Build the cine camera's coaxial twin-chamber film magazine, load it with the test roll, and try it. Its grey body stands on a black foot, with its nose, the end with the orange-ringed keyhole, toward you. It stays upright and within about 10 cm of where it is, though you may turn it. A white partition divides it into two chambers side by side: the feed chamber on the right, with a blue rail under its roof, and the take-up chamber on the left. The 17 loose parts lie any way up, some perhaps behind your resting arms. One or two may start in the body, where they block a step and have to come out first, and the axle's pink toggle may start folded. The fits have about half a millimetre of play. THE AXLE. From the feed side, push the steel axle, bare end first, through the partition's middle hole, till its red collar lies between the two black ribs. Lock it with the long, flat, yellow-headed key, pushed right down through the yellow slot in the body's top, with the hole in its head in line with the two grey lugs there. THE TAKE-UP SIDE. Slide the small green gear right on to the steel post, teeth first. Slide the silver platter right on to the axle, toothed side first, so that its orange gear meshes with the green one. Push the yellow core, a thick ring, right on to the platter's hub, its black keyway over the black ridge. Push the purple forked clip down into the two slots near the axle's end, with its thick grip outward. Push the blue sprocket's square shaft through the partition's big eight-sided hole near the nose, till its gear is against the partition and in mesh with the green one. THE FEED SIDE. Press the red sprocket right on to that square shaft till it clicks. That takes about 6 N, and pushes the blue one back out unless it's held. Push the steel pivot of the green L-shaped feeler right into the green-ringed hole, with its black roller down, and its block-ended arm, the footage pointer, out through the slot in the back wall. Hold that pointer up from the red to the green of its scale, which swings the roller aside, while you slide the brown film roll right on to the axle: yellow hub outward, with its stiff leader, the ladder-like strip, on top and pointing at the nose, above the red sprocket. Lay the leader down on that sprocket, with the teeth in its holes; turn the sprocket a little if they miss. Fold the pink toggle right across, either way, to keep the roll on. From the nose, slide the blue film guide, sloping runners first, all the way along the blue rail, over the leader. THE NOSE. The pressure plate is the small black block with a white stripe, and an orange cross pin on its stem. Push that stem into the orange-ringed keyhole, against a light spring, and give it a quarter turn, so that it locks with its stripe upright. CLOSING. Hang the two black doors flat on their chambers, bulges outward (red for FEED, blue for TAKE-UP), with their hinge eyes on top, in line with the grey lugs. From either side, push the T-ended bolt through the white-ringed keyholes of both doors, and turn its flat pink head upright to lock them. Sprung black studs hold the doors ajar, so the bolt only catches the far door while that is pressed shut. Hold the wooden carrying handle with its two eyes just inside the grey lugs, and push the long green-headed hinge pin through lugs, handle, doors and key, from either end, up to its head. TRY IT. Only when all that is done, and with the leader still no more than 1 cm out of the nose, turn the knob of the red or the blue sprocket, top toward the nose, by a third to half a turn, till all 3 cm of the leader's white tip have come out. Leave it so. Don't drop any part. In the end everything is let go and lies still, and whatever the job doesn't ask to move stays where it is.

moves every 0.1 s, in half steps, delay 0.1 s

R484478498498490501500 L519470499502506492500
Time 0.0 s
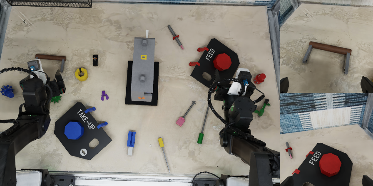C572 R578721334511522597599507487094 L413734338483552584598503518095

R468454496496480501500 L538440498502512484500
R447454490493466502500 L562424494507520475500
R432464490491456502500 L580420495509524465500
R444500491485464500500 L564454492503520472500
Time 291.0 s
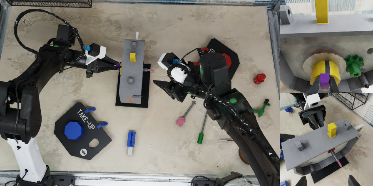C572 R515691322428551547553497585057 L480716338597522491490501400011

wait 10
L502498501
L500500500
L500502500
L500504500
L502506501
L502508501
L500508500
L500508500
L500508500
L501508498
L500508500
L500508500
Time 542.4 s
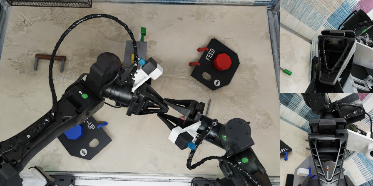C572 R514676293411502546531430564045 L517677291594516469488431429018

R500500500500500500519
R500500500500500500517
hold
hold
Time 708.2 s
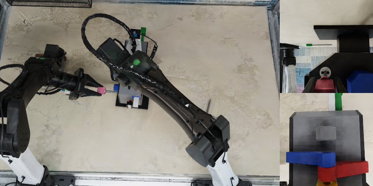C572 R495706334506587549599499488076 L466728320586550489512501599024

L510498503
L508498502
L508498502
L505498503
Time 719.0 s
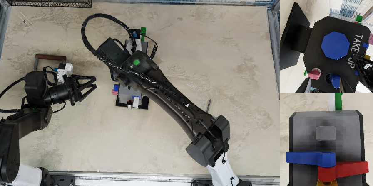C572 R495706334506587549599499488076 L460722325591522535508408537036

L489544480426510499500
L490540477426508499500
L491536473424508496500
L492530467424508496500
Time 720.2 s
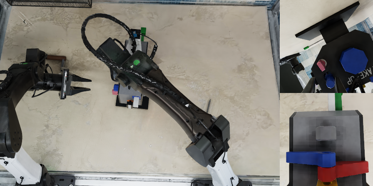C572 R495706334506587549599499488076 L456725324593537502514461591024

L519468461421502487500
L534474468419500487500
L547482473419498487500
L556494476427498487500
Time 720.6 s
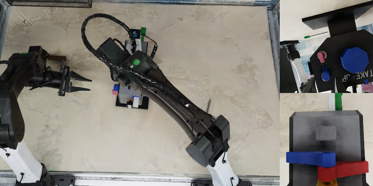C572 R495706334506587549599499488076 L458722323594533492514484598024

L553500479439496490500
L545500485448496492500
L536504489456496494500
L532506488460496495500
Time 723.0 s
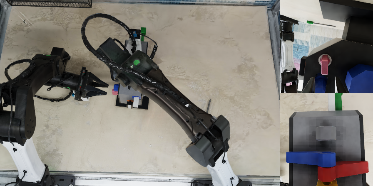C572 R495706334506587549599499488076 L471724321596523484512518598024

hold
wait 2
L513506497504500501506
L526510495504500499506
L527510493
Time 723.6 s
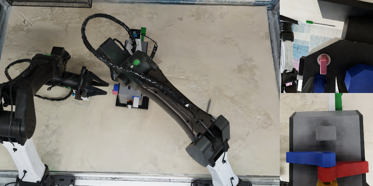C572 R495706334506587549599499488076 L472726320596524484512518598029

L526502495
L520492501509498496500
L520488503511498497500
L520488501509498496500
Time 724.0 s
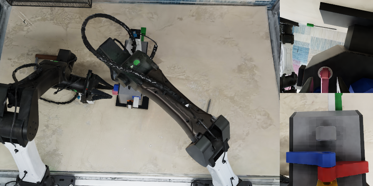C572 R495706334506587549599499488076 L476729319596524483513519597030

L514486502509498496500
L514486502509498498500
L514484502509498498500
L517486498509498498500
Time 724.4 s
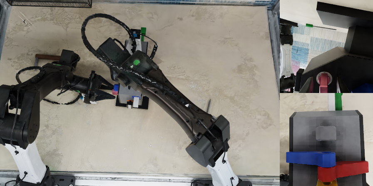C572 R495706334506587549599499488076 L478729319596523483513519597030

L513486499509498498500
L508484502509498498500
L503484505509498498500
L501484502509498498500
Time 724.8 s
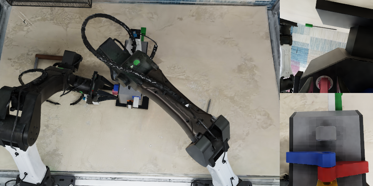C572 R495706334506587549599499488076 L480730319596523484512519597030

L500484500509500498500
L501484498507500498500
L500484500506500500500
L501490498
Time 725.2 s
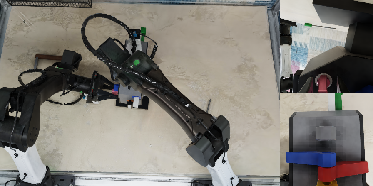C572 R495706334506587549599499488076 L480728319596523484512516598030

hold
hold
L500504500
hold
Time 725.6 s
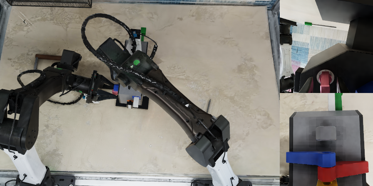C572 R495706334506587549599499488076 L480727318596523484512516598030

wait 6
L499502502500500500470
L499502502500500500470
L499502502502500501488
L499502502500500500491
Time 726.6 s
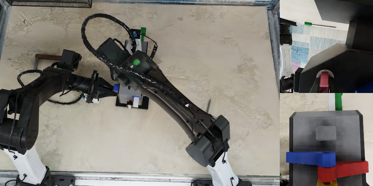C572 R495706334506587549599499488076 L480727319596523484512515598010

L499502502500500500491
L499502502500500500491
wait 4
L500502500508500502491
L502500501516500502491
L502500501525498500491
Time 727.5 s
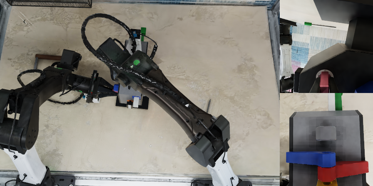C572 R495706334506587549599499488076 L480727319596523484512515598010

L501502498533498501491
L500500500529498501491
L500500500520498503491
L500500500511498505491
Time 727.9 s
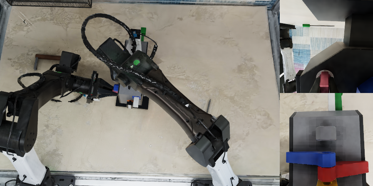C572 R495706334506587549599499488076 L480727319597523487512504599010

L500500500509498505491
L500500500509498505540
L500500500509498505540
L501498498507500504533
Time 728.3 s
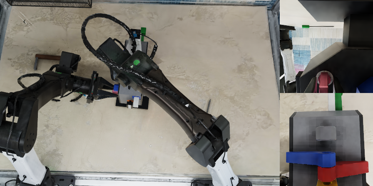C572 R495706334506587549599499488076 L480728319596525488512501599047

L501494498504500501506
L501494496
L501496496
L501498496
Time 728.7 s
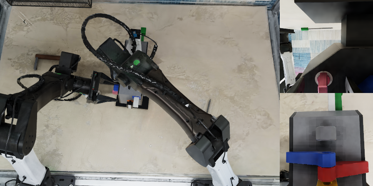C572 R495706334506587549599499488076 L480727319596526489512499599053

hold
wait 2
L489496501
L478492504
L478492504
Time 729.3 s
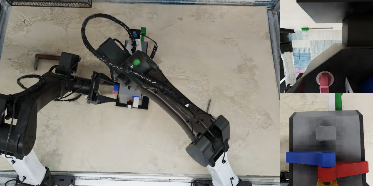C572 R495706334506587549599499488076 L480728318596526488512501599053

L475488510
L475492508
L476492506
L476494504
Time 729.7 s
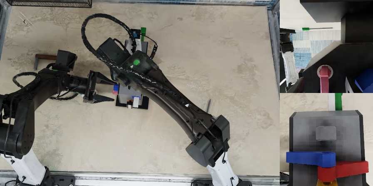C572 R495706334506587549599499488076 L477726319596527489512498599053

L476496504495500495500
L478498504495500495500
L480500505495500495500
L484502504495500497500
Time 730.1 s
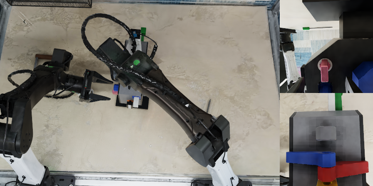C572 R495706334506587549599499488076 L474725319596527489512497599053

L491504504495500497500
L495504505495500497500
L495504505495498495500
L496504507495498495500
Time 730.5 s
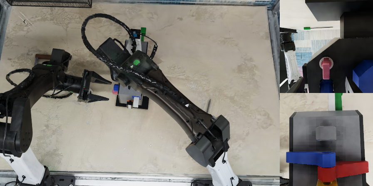C572 R495706334506587549599499488076 L473724319596527489513498599053

L496504507495498495500
L496506507495500497500
L497502505
hold
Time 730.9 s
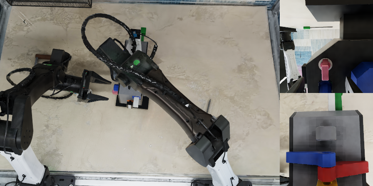C572 R495706334506587549599499488076 L472726320596526488512500599053

L499496498
hold
hold
hold
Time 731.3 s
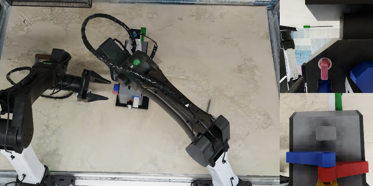C572 R495706334506587549599499488076 L472725320596525488512500599053

hold
R500500500500500500519
R500500500500500500519
R500500500500500500517
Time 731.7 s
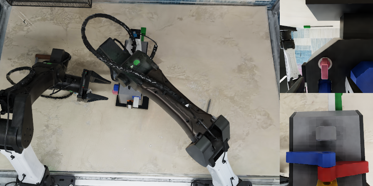C572 R495706334506587549599499488092 L472725320596525488512500599053

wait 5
R498488491
R494476482501498498500
R495460474
R496450468
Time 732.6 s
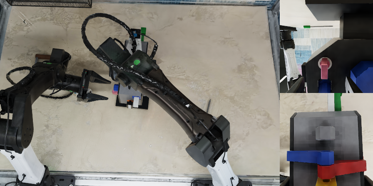C572 R495703333506587549599500489093 L472725320596525488512500599053

R498452462
R502458461498502493500
R508478471496502493500
R509500482496504491500
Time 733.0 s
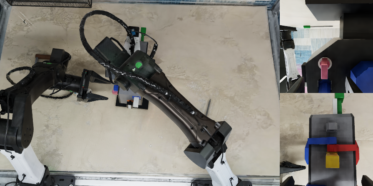C572 R492693329502586551599504490093 L472725320596525488512500599053

R512516487494502490500
R508516492496502491500
R506514493496502493500
R506514493498502493500
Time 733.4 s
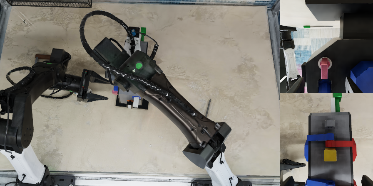C572 R494693328504586550599502489093 L472725320596525488512500599053

R503512495498502493500
R501510496
R499504498
hold
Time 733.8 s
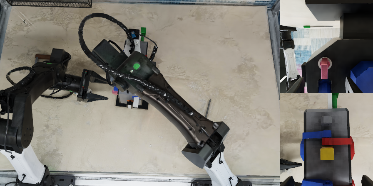C572 R494695327507587549599498488093 L472725320596525488512500599053

R499496502
R499492502
R499492502
R499494502
R499494502
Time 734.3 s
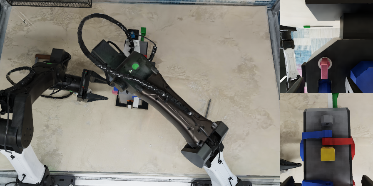C572 R494695327507587549599498488093 L472725320596525488512500599053

hold
hold
hold
hold
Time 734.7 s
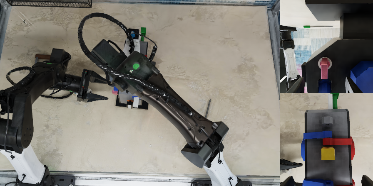C572 R494695327507587549599499488093 L472725320596525488512500599053

hold
R527488499504502507500
R552474499510502517500
R565460499515504523500
R571448498514504526500
R574466493507504520500
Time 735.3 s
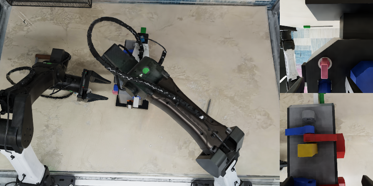C572 R504694326506586551599503484093 L472725320596525488512500599053

R568498485498500514500
R541506486497496512500
R538512481493496511500
R542514474489496510500
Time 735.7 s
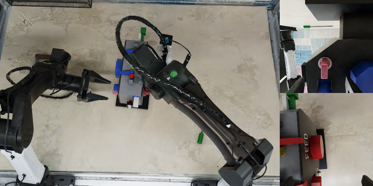C572 R514696323506587549598504481093 L472725320596525488512500599053

R559522464483496508500
R545508473488496507500
R542512466486496507460
R545520456484496506460
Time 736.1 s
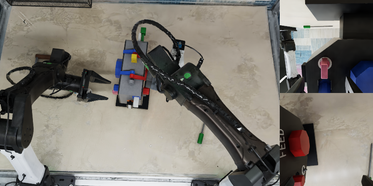C572 R523699320506590542598503479075 L472725320596525488512500599053

R559534443476498504465
R547520457482498506485
R542518453481498507492
R542524445480498507500
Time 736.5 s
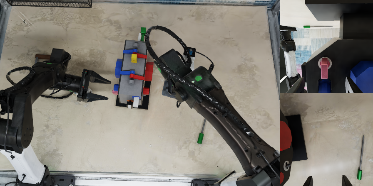C572 R531704314508594533597500477040 L472725320596525488512500599053

R552534431473500507500
R541522447480500507500
R536524443480500507500
R535530437479498509500
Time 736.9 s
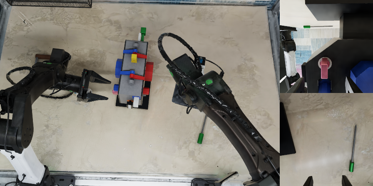C572 R539709308508597523597498475040 L472725320596525488512500599053

R545540425475500510500
R534528441481500509500
R526528441480500511500
R523536436480500511500
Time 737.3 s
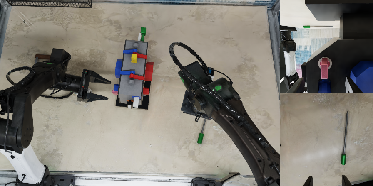C572 R546714299508599513596496473040 L472725320596525488512500599053

R533548424478502513500
R522534442484502512500
R513538452488500513500
R508548455492500514500
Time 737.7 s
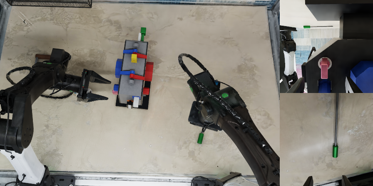C572 R551721291506600503595495470040 L472725320596525488512500599053

R513562445490500514500
R507546458494500513500
R498540475498500514500
R493538486501500513500
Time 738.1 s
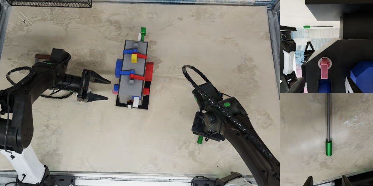C572 R554729284505600498595495469040 L472725320596525488512500599053

R496540484501500513500
R495534486501498511500
R494526490501498511500
R492520492501498511500
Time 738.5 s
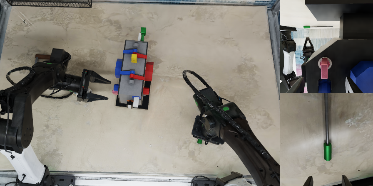C572 R555735282504600497595495469040 L472725320596525488512500599053

R492520490501498511500
R495520488499500510500
R495520486500500508500
R495518488500500508500
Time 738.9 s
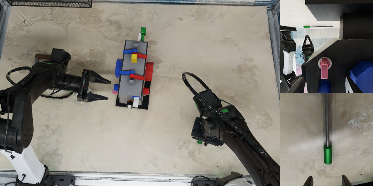C572 R555738281503600497595497468040 L472725320596525488512500599053

R495514488500498508500
R494508490500498508500
R494504490500498508500
R494502490500498508500
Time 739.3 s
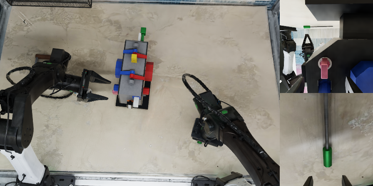C572 R555739281502600497595497469040 L472725320596525488512500599053

R495502488500498508500
R495502488498498508500
R494502490498500506500
R495502495
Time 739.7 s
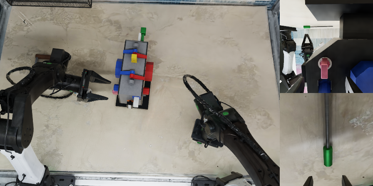C572 R555739280500600497595499469040 L472725320596525488512500599053

R497502495
hold
hold
hold
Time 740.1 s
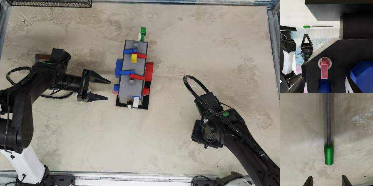C572 R554740279499600497595500469040 L472725320596525488512500599053

hold
R502518501
R504532501
R504532501
R503532505
